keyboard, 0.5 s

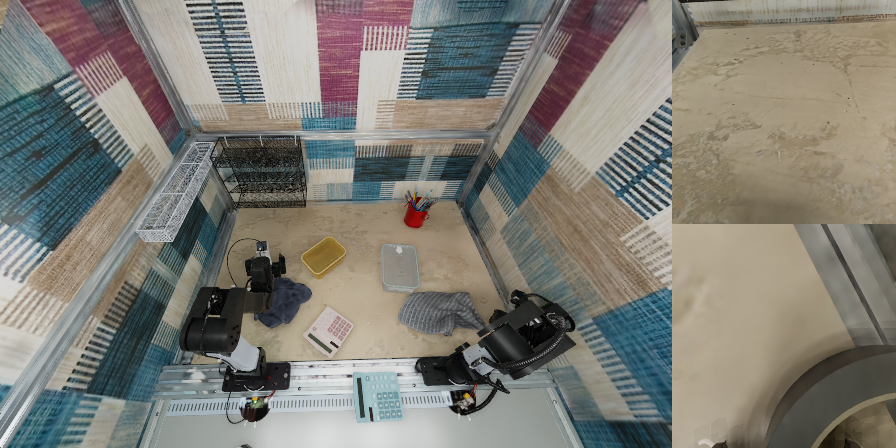R 561 885 264, 17 92 35, 89 1 -45, 48. L -277 815 493, -19 41 89, 98 11 16, 95. Camera 901, -1 78 63, 100 1 0

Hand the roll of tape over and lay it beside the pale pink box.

R> x48 L> x47
